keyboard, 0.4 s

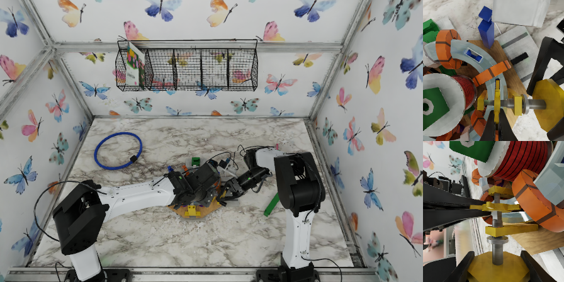R 39 801 381, -81 47 -36, 28 84 46, 56. L -20 785 396, 25 86 44, 87 0 -50, 5. Camera 883, 0 78 63, 100 0 0

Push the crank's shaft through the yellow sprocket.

R> d3 s3 z12 L> z13
